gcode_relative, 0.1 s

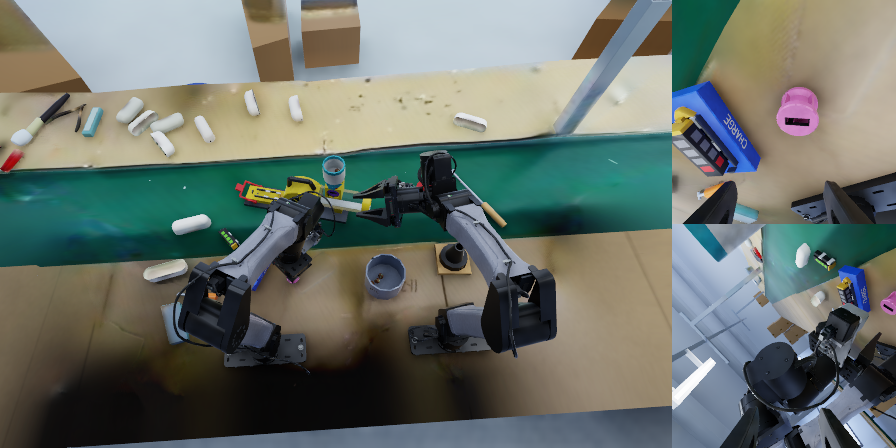R 262 -22 240, 13 96 -26, -61 -13 -78, 41. L 181 173 88, -2 24 -97, -72 -68 -15, 58. Camera -193 49 982, 48 -1 -88, -6 -100 -2

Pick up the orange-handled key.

T1 G91 G1 X0.0 Y0.0 Z0.0 A0.0 B0.0 C0.0 S39.8
T2 G91 G1 X-0.6 Y10.0 Z1.3 A0.4 B-3.0 C5.5 S58.0
